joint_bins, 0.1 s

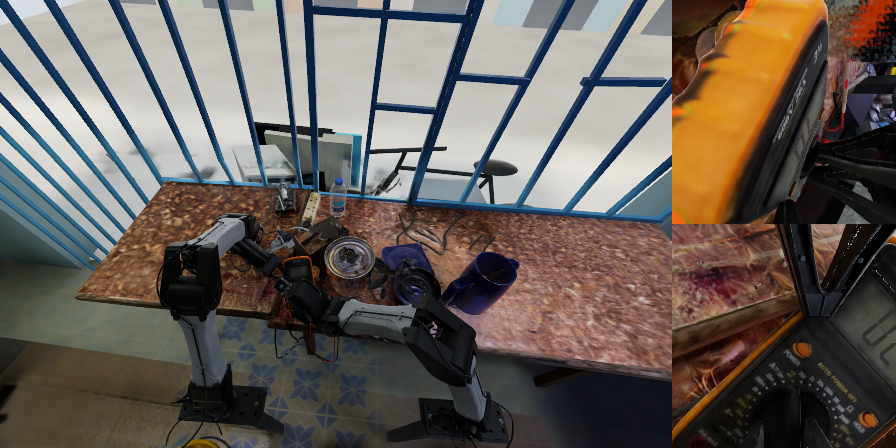R joints 64 119 78 -7 20 -9, 281 142 73, 58 42 -70, 79 -51 35, 25. L joints 1 117 86 -75 43 41, 328 198 101, -19 -68 -70, -49 -55 67, 0. Camera -83 30 858, 65 2 -76, 6 -100 2

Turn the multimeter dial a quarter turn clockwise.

128 128 128 127 128 128 59 128 128 128 128 128 128 0
